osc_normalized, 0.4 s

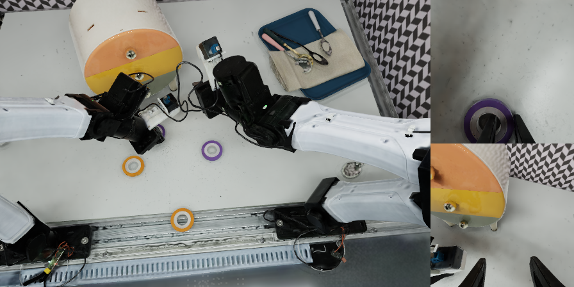R 296 -79 166, 78 39 -48, 45 -89 1, 52. L 247 57 14, 22 -37 -90, -86 -51 -1, 19. Camera -109 -67 713, 42 -3 -91, -9 -100 -1

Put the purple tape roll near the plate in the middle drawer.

[0.000, 0.000, 0.000, 0.000, 0.000, 0.000, -0.14, -0.004, 0.041, 0.207, 0.000, 0.005, -0.001, 0.67]
